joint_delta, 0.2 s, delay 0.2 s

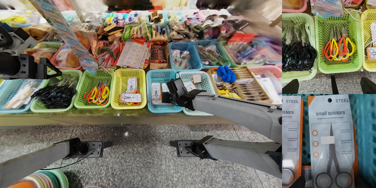R joints 26 88 39 -16 12 26, 301 -198 46, 47 1 -88, -4 -100 -3, 73. L joints 13 78 99 -85 7 12, 277 353 328, 47 -2 -88, -2 -100 2, 92. Camera 54 -11 575, 46 0 -89, -1 -100 -1

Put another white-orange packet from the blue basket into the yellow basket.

R502501501498499503484
